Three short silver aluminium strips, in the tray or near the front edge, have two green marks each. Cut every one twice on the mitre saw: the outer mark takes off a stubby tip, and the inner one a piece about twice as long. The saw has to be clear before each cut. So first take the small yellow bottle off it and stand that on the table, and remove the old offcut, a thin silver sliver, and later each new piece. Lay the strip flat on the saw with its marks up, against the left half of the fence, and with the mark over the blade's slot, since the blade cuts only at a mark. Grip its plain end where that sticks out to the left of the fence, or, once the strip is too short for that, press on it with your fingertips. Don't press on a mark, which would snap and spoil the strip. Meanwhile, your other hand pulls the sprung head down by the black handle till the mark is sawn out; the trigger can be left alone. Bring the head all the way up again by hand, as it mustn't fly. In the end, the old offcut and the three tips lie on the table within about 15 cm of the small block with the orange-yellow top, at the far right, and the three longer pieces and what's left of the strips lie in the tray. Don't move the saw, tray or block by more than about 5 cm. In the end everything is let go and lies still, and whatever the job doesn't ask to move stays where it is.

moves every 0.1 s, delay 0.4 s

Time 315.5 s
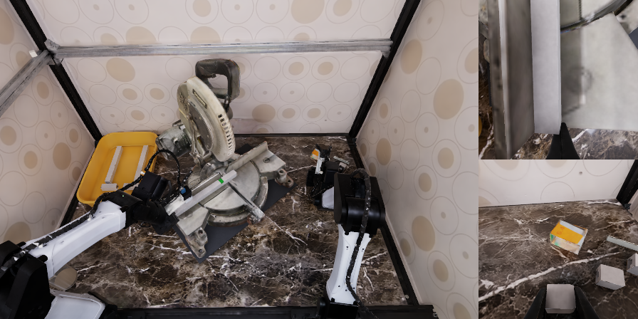C550 R575716411511546588599501488025 L448698345523592533564512424000

R506500513505501500500 L507492514504500498500
R506498511505501500500 L507492513504499498500
R505498510505501500500 L506492513504499498500
R505498510505501500500 L506492513504499498500
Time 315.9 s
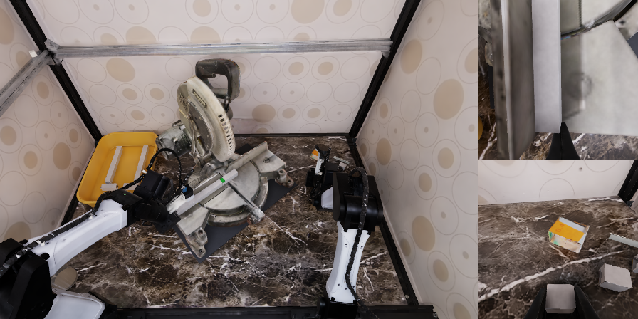C550 R575718412511545589599501487025 L449697346523592533564512424000

R505498510504501500500 L506492512504500498500
R505499509504501500500 L505493511504500498500
R505499507503501500500 L503494508503500499500
R503498505 L501497504
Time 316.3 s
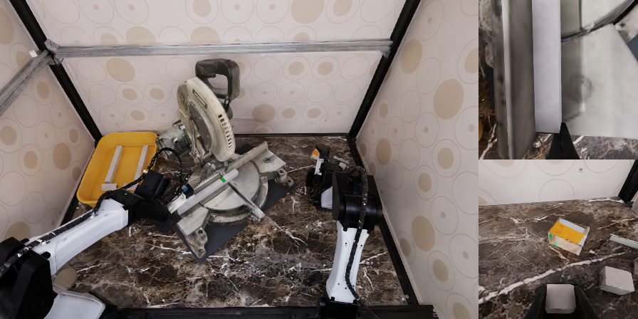C550 R575718412511544589599501487025 L449697347523592533564512424000

R502498503
R500498502
hold
hold
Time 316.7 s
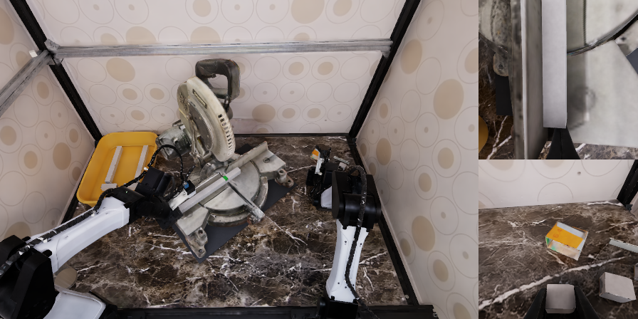C550 R576719414512542590599501487025 L450696349524590536564513425000

hold
hold
hold
hold
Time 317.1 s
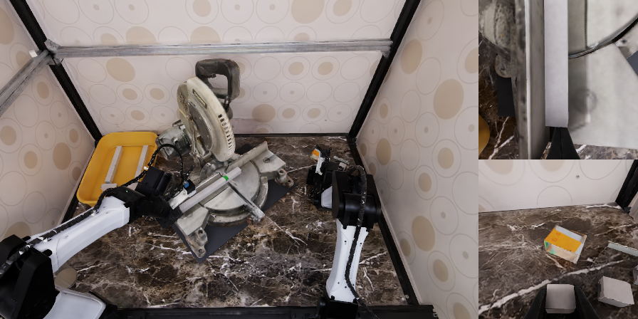C550 R577718415512541590599502486025 L451695350524590537564514425000

hold
hold
R500501500500500500517
R500501500500500500517
R500501499500500500511
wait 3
R497490490
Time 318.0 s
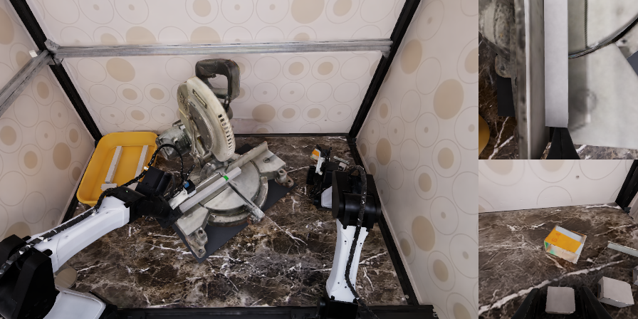C550 R577718415512541590599502486041 L451695350524590537564514425000

R495478480
R494472475500499501500
R488456480503497501500
R482448487506495501500
R477452487505493501500
R473459487503491502500
R467462488503489502500
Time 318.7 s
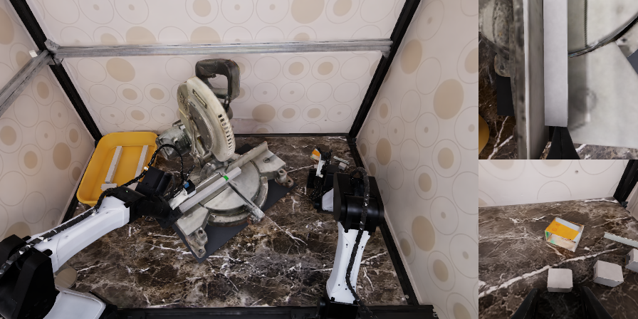C550 R576716410512542590599502486042 L450695350524590536564513425000

R465462489503488503500
R464462488503488503500
R464461487503487503500
R464461487503487502500
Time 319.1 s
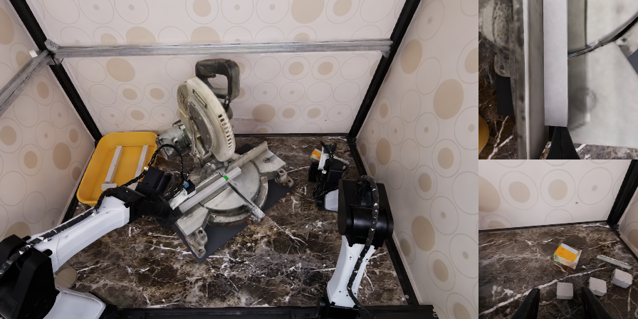C550 R573700408509535593599503489042 L450696350524590536564513425000

R465462486503488502522
R465462487502488502522
R465461487503488502511
R466458488503488502500
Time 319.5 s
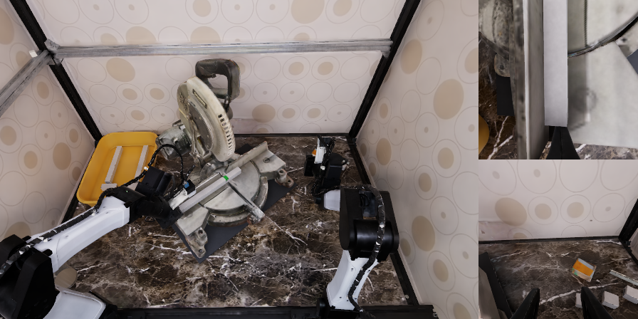C550 R565687407500529596600505499042 L450696350524590536564513425000

R466454490505488502500
R466450491506487502500
R466449490506487503500
R466449489506487503500
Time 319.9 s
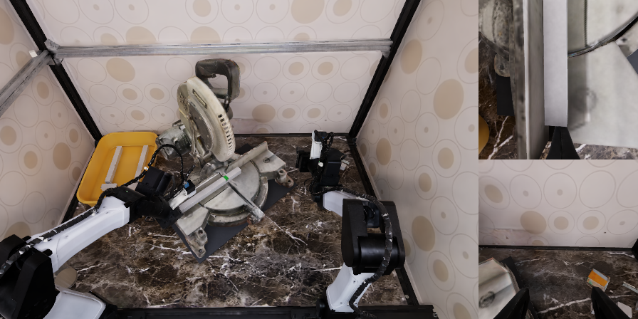C550 R556677404490525596599506508063 L450696350524590536564513425000

R466450488506488502500
R466450488506488502500
R466450487506488502500
R467450487505488502500
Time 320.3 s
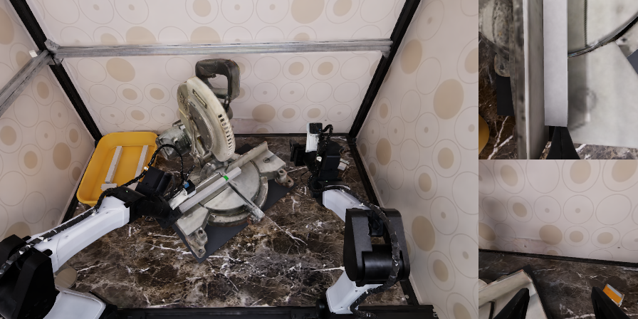C550 R548665403480520596598507518063 L450696350524590536564513425000

R468450486505488502500
R468449485506488502500
R468450484506488502500
R468451483506488502500
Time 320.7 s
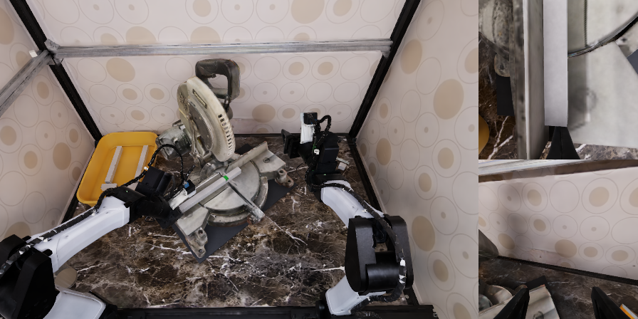C550 R540653402471513595596507528063 L450696350524590536564513425000

R468450483506488502500
R469449482506488502500
R469449482506488502500
R469449482506488502500
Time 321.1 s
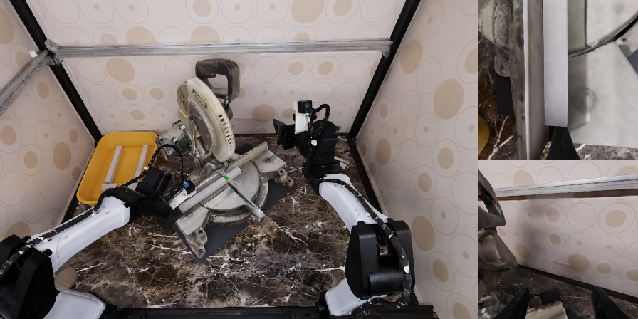C550 R531640401462507592592507537063 L450696350524590536564513425000

R469452482505488501500
R469455483504488501500
R469460485503488501500
R468466489502488500500
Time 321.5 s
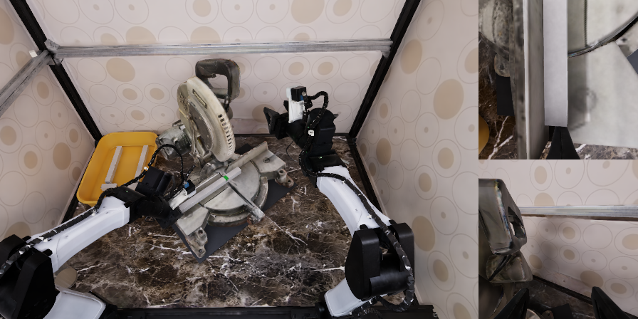C550 R523626400453500589588506546063 L450696350524590536564513425000

R465476498501489500500
R462482506500490500500
R463487509499491500500
R465495516498493499500 L499492499
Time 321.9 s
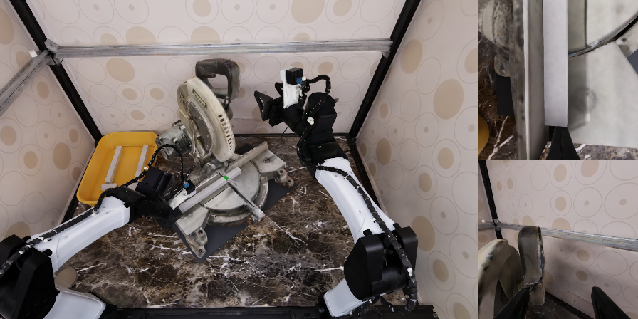C550 R515609396445490583583503555063 L450696350524590536564513425000

R466499521497495499500 L498485499
R470502521497497499500 L498480499
R469506523497498499500 L508476508
R470507525496499499500 L518476515
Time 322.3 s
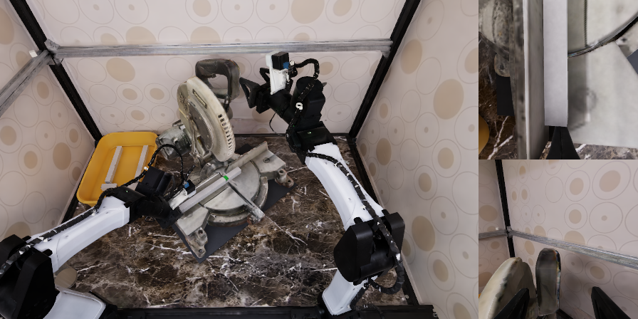C550 R505602400439487578579502562063 L450696349524590536564513425000

R478504519497499499500 L517482515
R482505514497500499500 L522492518
R485505510497500499500 L523499519
R488501507 L521498518
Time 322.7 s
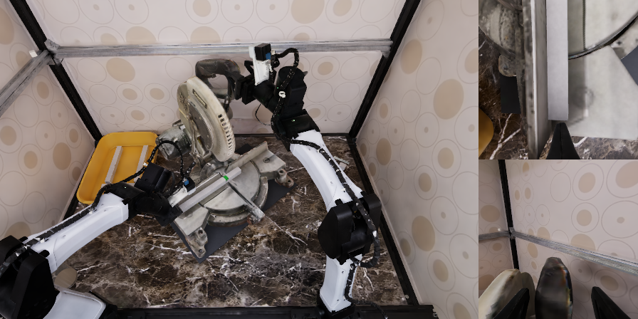C550 R495602409436487576576502565063 L451691351524590536564513424000

R490501502 L517503515
R494504498497499498500 L512508512
R495502497497499499500 L507510508499498499500
R495501496 L505509505499498500500
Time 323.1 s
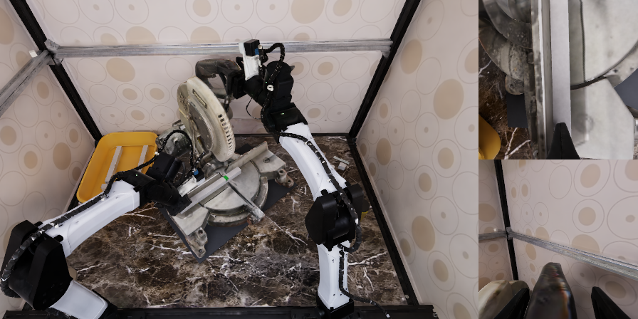C550 R490603415436487576576502565063 L458689357524590535563513423000

R495501496 L502507502499498500500
R496502497 L500511499497498501500
R497501498 L499514498497498502500
R499499498 L498516496496498502500
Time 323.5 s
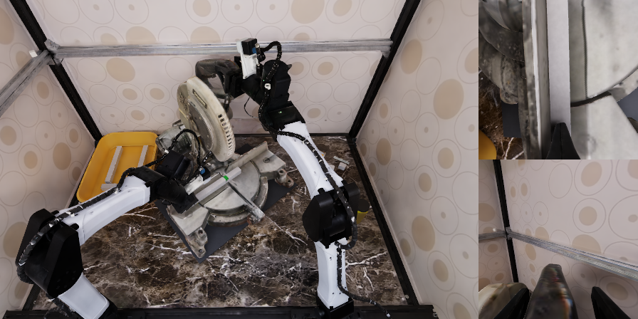C550 R489603416436488576576502565063 L461692359523591534563512423000

R500498499 L497518496495498503500
R500498499501500500494 L496521494494499504500
R500498499501500500494 L495523493494499504500
R500498499501500500488 L494525492493498505500
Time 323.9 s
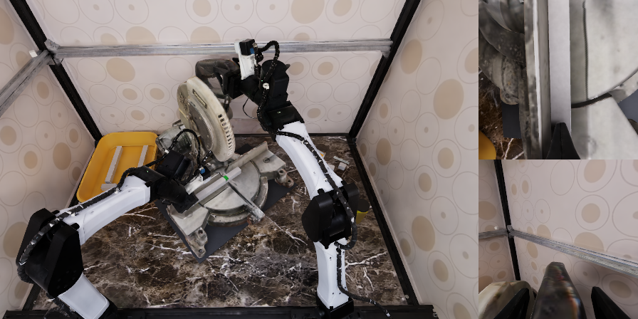C550 R488604415435490575576503565063 L461692360523591534563512424000

R500498499501500500488 L494525492493498505500
R501498499501500500488 L494525492493498505500
R501498499501500500488 L494525492493499505500
R501498499501500500488 L494525492493499505500
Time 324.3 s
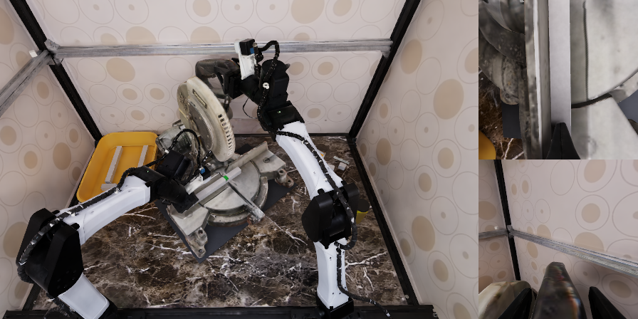C550 R488604415435490576576503565056 L461692360523591534563512424000

R501499500501500500488 L494525492493499505500
R502499500501501500488 L494525492493499505500
R502499500501501500494 L494525492493499505500
R502499500501501500494 L494525492493499505500
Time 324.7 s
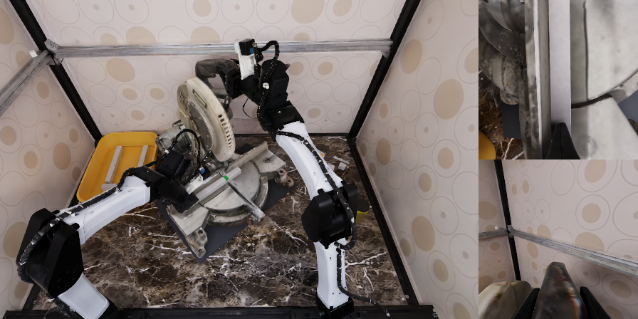C550 R487604415435490575575503566038 L461692360523591534564512424000

R502499500500501500494 L494525492493499505500
R502499500500501500504 L494525492493499505500
R502499500 L494525492493499505500
L494525492493499505500
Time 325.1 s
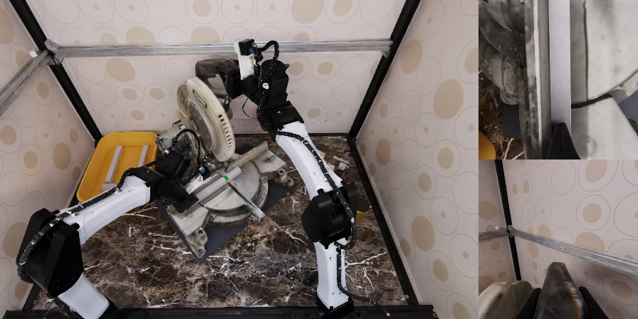C550 R487604415435490575575503566037 L461692360523591534564512424000

L494525492493499505500
L494525492493499505500
L494525492493499505500
L494525492493499505500
L494525492493499505500
L494525492493499505500
L494525492493499505500
R511488496502502500500 L494525492493499505500
R520477491504503501500 L494525492493499505500
R527467486505504502500 L494525492493499505500
R535456480507505502500 L494525492493499505500
R535461479505505501500 L494525492493499505500
R535466479504505501500 L494525492493499505500
R535471478504504501500 L494525492493499505500
R536476478503504500500 L494525492493499505500
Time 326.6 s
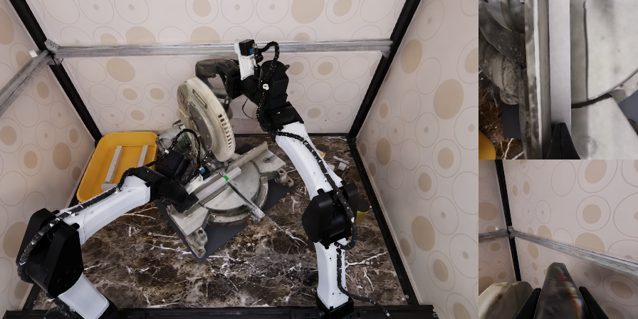C550 R487604415435489575575503566037 L461692360523591534564512424000

R535482478502503500500 L494525492493499505500
R535489479500502499500 L494525492493499505500
R535495479499502498500 L494525492493499505500
R534502480497502497500 L494525492493499505500
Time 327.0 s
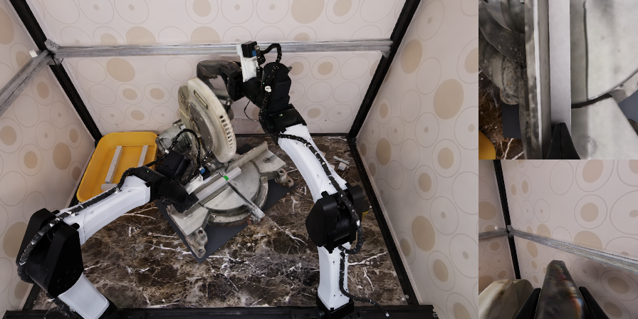C550 R489604413436490576577504564037 L461692360523591534564512424000

R534505479496501497500 L494525492493499505500
R535508478496501497500 L494525492493499505500
R535511476495501497500 L494525492493499505500
R535513476495502497500 L494525492493499505500
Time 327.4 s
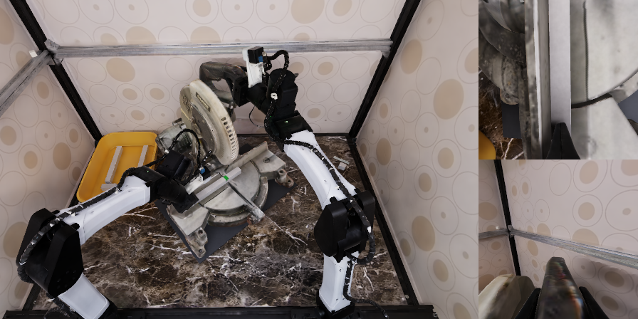C550 R493605408437489577577504564037 L461692360523591534564512424000

R535515476495501497500 L494525492493499505500
R534517475495501497500 L494525492493499505500
R535520474494501497500 L494525492493499505500
R535523474494501497500 L494525492493499505500
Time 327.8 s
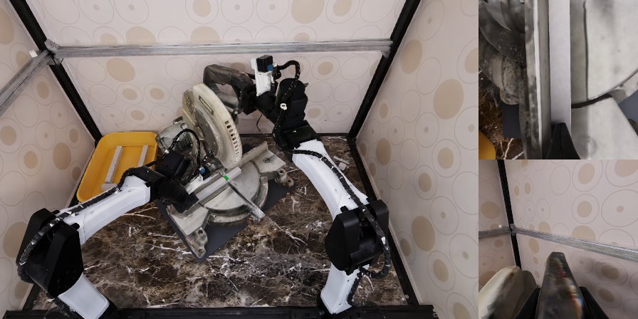C550 R498608402437488577577504564037 L461692360523591534564512424000

R534526473494501497500 L494525492493499505500
R534528473493501498500 L494525492493499505500
R534532472493501498500 L494525492493499505500
R533535472493501498500 L494525492493499505500
